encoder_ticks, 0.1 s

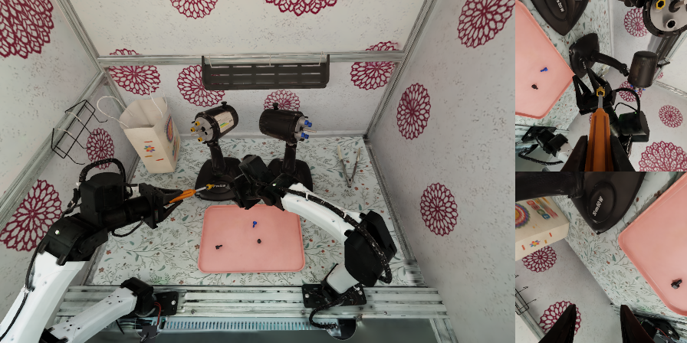R joints 42 87 70 -28 -13 100, 289 9 204, 38 63 -67, -63 -35 -69, 40. L joints -27 49 69 -51 19 -96, 200 140 337, 58 -66 -48, 51 -17 85, 20. Camera -159 -76 894, 61 0 -79, -5 -100 -3
2521,3034,2842,1728,1903,3186,40,1742,2606,2828,1473,2263,958,20

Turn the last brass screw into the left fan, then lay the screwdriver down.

2579,3051,2779,2081,2080,3222,44,1831,2662,2926,1533,2288,790,0
